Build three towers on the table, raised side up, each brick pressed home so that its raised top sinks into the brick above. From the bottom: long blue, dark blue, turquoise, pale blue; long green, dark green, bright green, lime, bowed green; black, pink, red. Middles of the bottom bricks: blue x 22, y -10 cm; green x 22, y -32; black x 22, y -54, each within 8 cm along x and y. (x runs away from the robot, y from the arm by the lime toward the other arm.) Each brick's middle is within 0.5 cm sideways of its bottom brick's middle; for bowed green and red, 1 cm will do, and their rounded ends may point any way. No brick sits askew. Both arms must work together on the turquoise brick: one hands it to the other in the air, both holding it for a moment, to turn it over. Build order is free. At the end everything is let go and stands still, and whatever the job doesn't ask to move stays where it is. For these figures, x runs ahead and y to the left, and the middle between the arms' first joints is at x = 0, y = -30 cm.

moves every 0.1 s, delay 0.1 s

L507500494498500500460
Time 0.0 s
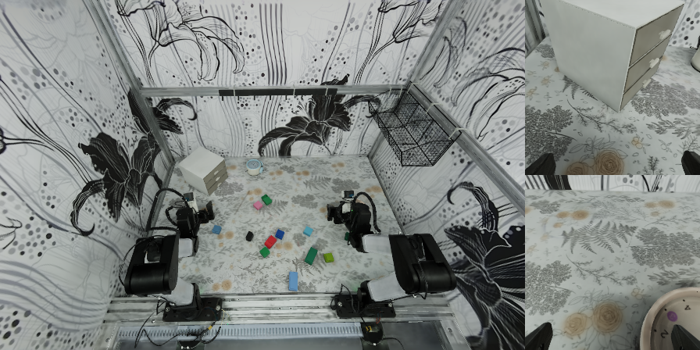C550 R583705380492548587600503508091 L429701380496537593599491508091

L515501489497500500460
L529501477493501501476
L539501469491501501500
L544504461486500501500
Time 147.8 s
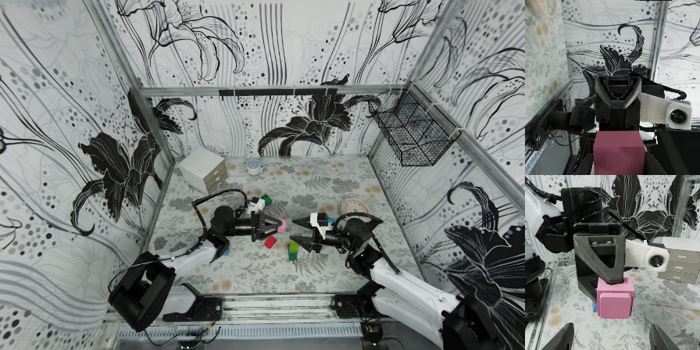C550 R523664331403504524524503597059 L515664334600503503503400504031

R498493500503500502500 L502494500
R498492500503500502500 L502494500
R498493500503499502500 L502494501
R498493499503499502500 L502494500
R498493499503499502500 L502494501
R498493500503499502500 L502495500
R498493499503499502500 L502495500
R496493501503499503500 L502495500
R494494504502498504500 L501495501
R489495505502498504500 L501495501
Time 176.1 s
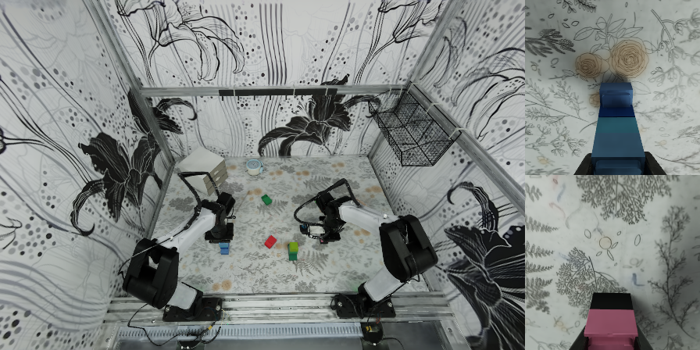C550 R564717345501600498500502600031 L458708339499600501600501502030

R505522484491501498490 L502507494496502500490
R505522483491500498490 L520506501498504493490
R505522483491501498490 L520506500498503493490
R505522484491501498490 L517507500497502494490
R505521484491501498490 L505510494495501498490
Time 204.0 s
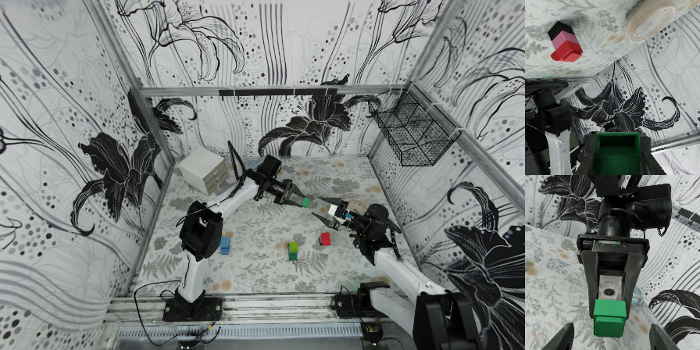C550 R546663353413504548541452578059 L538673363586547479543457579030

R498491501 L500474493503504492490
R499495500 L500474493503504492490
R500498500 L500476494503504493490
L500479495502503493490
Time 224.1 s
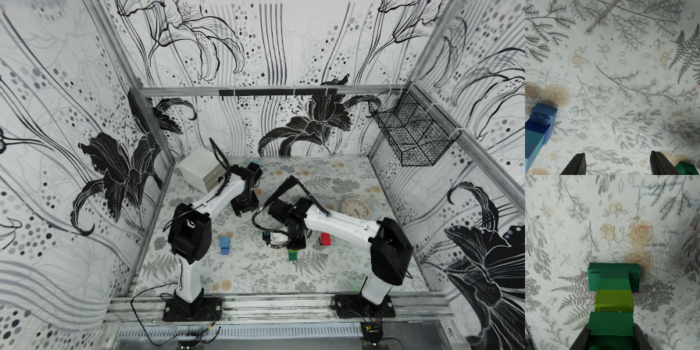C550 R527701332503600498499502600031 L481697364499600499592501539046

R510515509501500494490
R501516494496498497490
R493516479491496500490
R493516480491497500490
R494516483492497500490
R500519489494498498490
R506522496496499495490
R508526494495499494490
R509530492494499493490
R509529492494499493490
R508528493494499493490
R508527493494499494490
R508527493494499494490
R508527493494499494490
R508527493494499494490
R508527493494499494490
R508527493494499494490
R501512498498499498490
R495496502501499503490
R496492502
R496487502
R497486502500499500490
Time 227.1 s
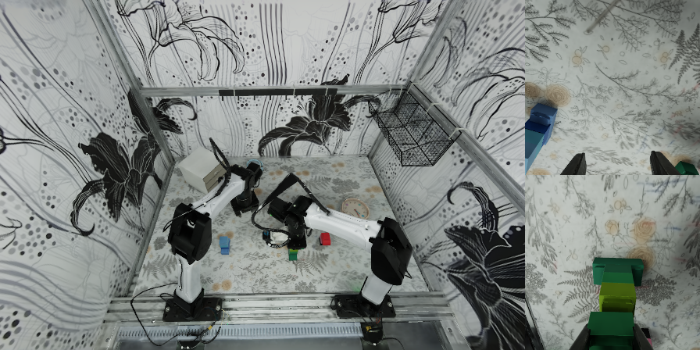C550 R528699331505600497498504600031 L481697364499600499592501539046

R496504504
R496503504
R496502504
R496502504
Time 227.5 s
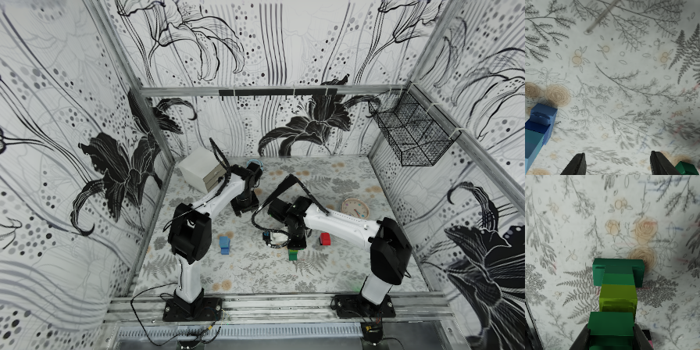C550 R528700331505600496498504600031 L481697364499600499592501539046

R496502504
R496502504
R497502503
R497502503
R497501503
R498501503
R498501502
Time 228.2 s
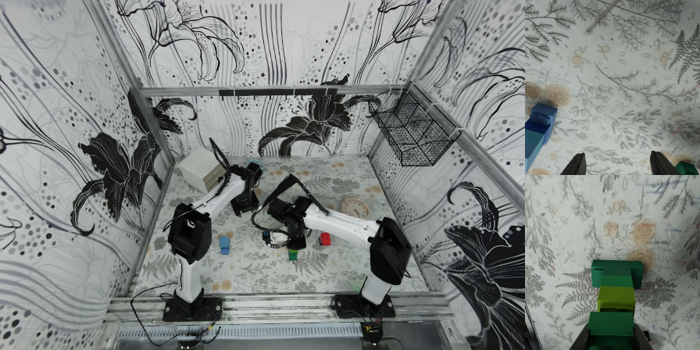C550 R528700331505600497498503600031 L481697364499600499592501539046

R498501502
R498501502
R498501502
R498501502
R498501502
R499501502
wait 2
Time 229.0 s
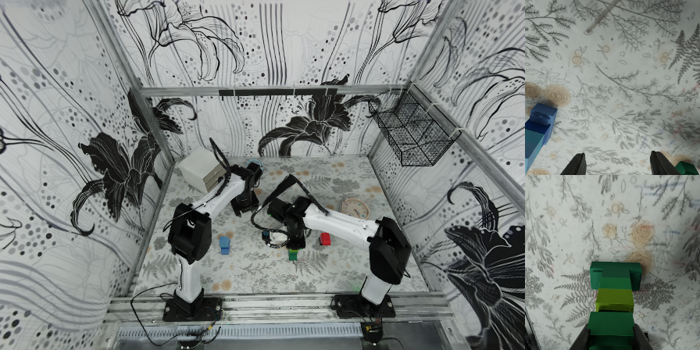C550 R527700332504600497498503600031 L481697364499600499592501539046

hold
R500502502
R500504503
R500505503
R501505502
R501504501
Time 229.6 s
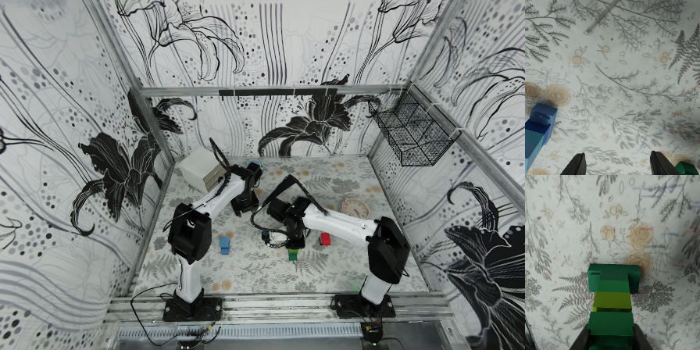C550 R527701332504600497498503600031 L481697364499600499592501539046

R501505501
R502507500
R503508499499500498490
R504511498
R506513497498500497490
R506513497498500497490
R506513497498500497490
R506513497498500497490
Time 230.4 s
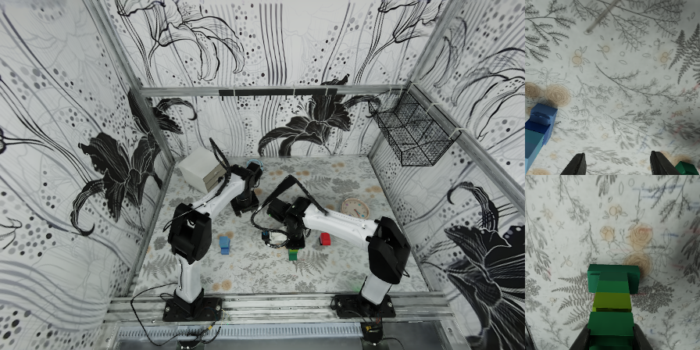C550 R527701332503600498498503600031 L481697364499600499592501539046

R506513498498500496490
R506513497498500496490
R506512497498500496490
R506512497498500496490
R506512498498500496490
R515510495498500493490
R524508492498500490490
R525508494498500491490
R526508495498501491490
R523507495498501491490
R520505494498501492490
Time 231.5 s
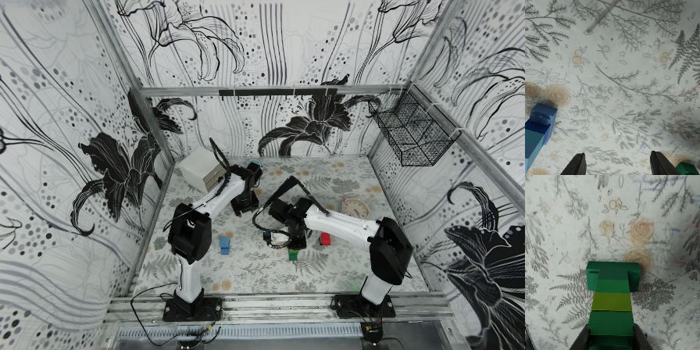C550 R528702332504600498498502600031 L481697364499600499592501539046

R507506507502501497490
R493506519506501502490
R493506519506501502490
R495505518505501501490
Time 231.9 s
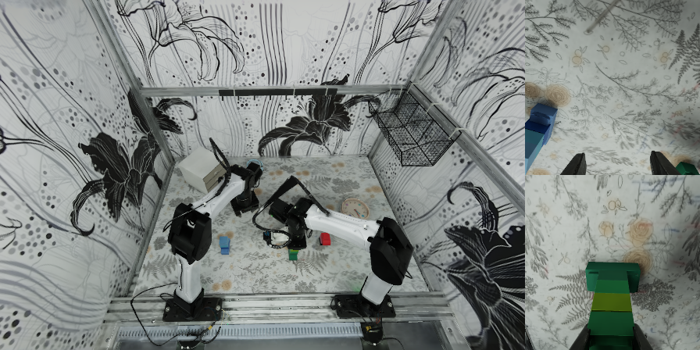C550 R527702333502600499498501600031 L481697364499600499592501539046

R505505493497499497490
R511506470489498495490
R511506471490498495490
R512506474491498495490
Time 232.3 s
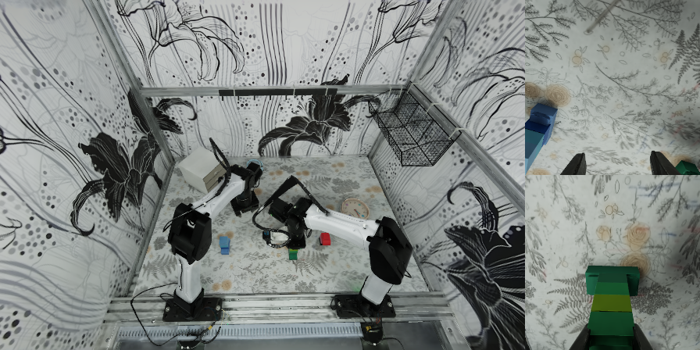C550 R528702333502600498498502600031 L481697364499600499592501539046

R508509486494499495490
R505513497497500496490
R507516496496500494490
R509520494495500493490
R508520494495500493490
R508519493495500494490
R508519493495500494490
R508519493495500494490
R508519493495500494490
R508519493495500494490
R508519493495500494490
R508519493495500494490
R502507495498499498524
R496495497500499502524
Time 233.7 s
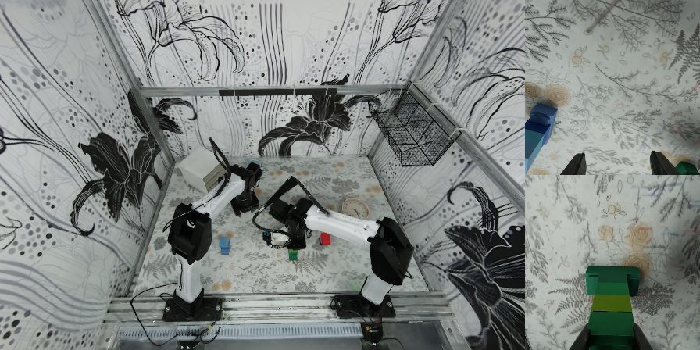C550 R528703332502600498498502600031 L481697364499600499592501539046

R498491499500500501521
R500483503501500501500
R500469503
R499458502
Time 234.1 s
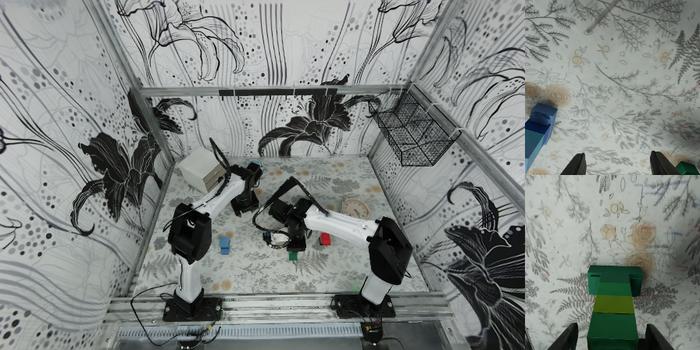C550 R527701332503600497498503600053 L481697364499600499592501539046

R501454501
R504456498
R507465495
R508471495
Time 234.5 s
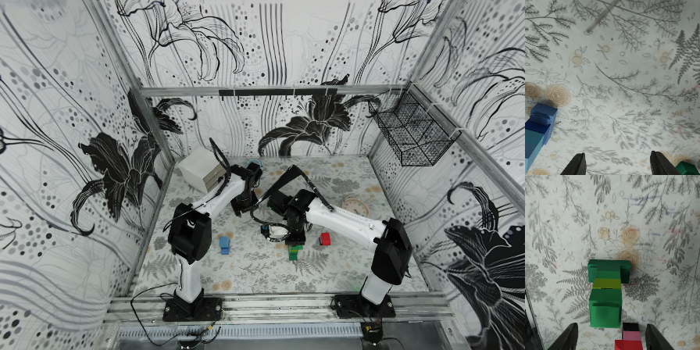C550 R525691334501600499498501600053 L481697364499600499592501539046

R507480495
R506486496
R504489498
R503490499
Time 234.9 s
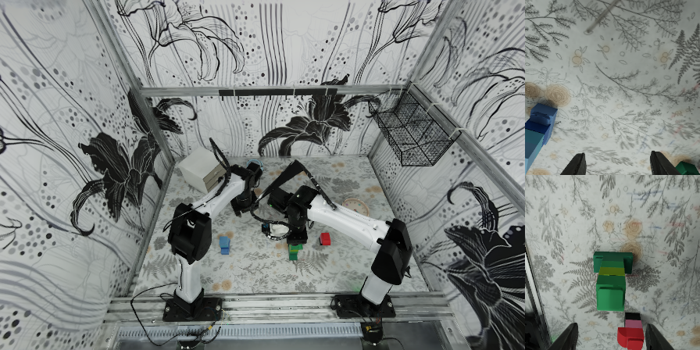C550 R527687333503600497498503600053 L481697364499600499592501539046

R502490500
R502490500
R501490500
R501490500
R501490500
R501490500
R501490500
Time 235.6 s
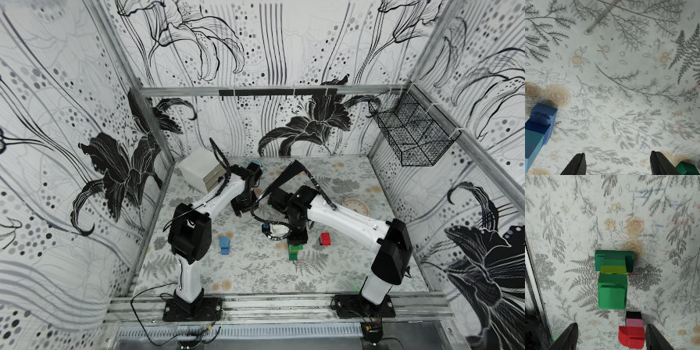C550 R527687332503600497498503600053 L481697364499600499592501539046

R501491500
R501492500
R501494500
R501496501
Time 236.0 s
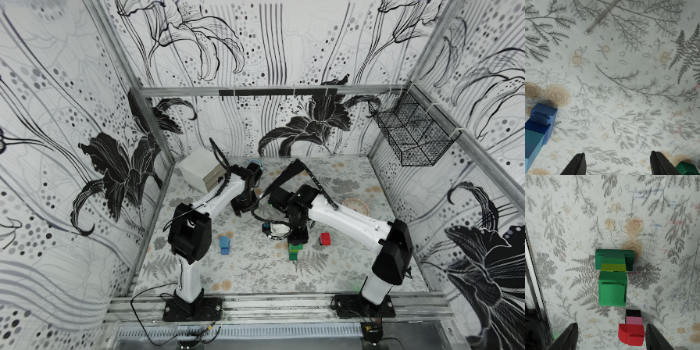C550 R527686332503600497498503600053 L481697364499600499592501539046

R501497501
R501497501
R501497501
R501497501
R501497501
R501497501
R500498500
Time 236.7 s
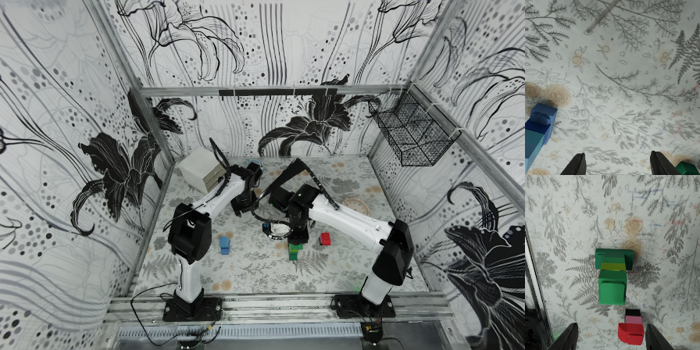C550 R527685332502600498497502600053 L481697364499600499592501539046

hold
hold
hold
hold
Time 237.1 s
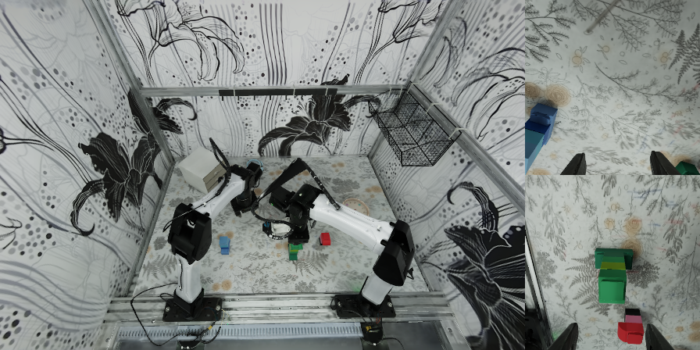C550 R527685332502600498497502600053 L481697364499600499592501539046

hold
hold
hold
hold
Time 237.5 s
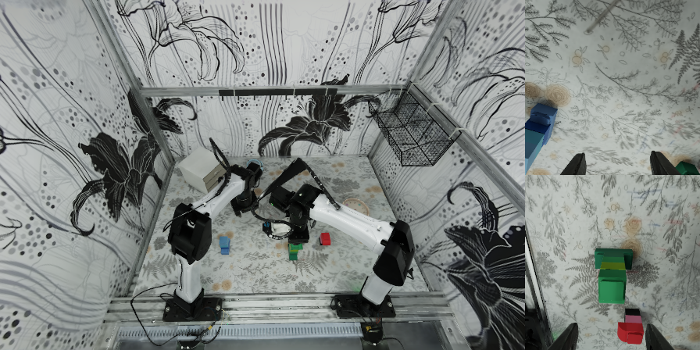C550 R527685332502600498497502600053 L481697364499600499592501539046

hold
hold
hold
hold
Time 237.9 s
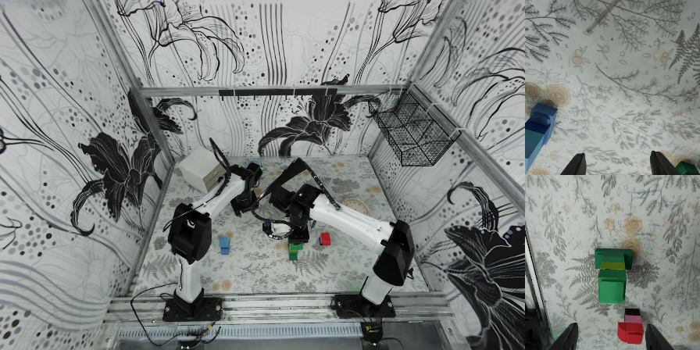C550 R527685332502600498497502600053 L481697364499600499592501539046

hold
hold
hold
hold
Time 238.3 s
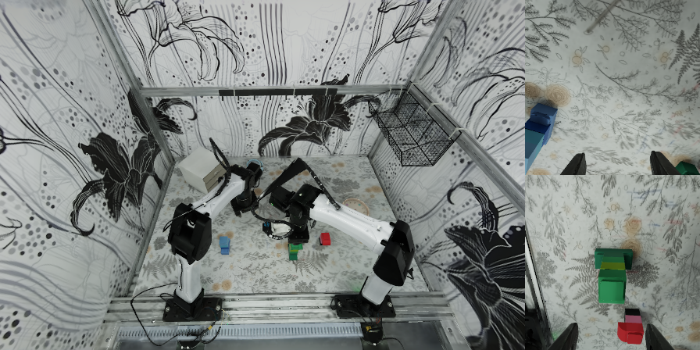C550 R527685332502600498497502600053 L481697364499600499592501539046

done
